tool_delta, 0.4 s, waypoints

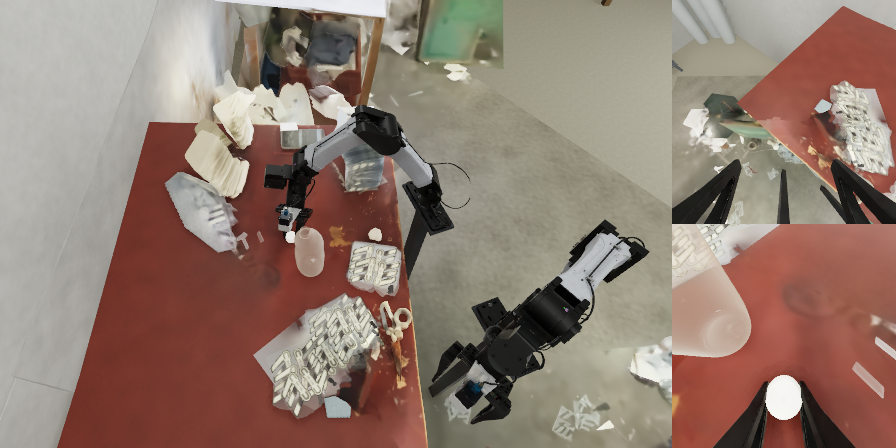R -140 1053 600, -15 72 -68, -98 0 22, 32. L 227 814 110, -52 73 -45, -65 0 76, 94. Camera 1079, 0 85 52, 100 0 0

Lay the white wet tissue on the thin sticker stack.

R494499504501500503526 L506494489501501500501
